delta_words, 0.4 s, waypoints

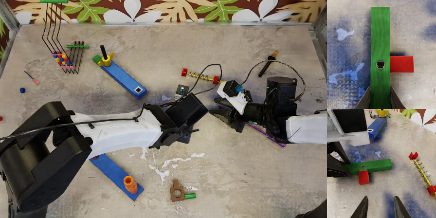R 145 661 362, -78 46 43, 47 -4 88, 37. L 30 704 323, 13 87 47, 96 0 -28, 24. Camera 720, -1 88 48, 100 1 0

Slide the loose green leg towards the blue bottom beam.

R left 27 down 6 near 14 tipnear 1 ccw 10 tipleft 4 close 1 L up 4 away 2 tipaway 1 tipright 1 close 24
